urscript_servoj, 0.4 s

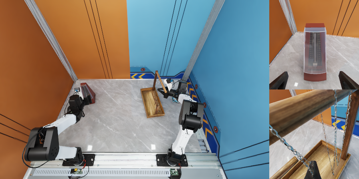R joints -14 113 74 1 -68 -23, 479 -262 160, 50 83 -23, 80 -55 -24, 1. L joints 1 80 36 23 -9 -3, 415 346 157, 91 19 -36, 20 -98 -1, 92. Camera -125 -70 881, 64 1 -77, 0 -100 -1
servoj([-0.2435, 1.9676, 1.2837, 0.0168, -1.1937, -0.3971]) # right
rq_move(251) # right
servoj([0.0246, 1.3978, 0.6249, 0.3999, -0.1612, -0.0494]) # left
rq_move(4) # left

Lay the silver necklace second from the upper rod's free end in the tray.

servoj([-0.2832, 1.8555, 1.1732, -0.0502, -1.2267, -0.4673]) # right
rq_move(255) # right
rq_move(0) # left
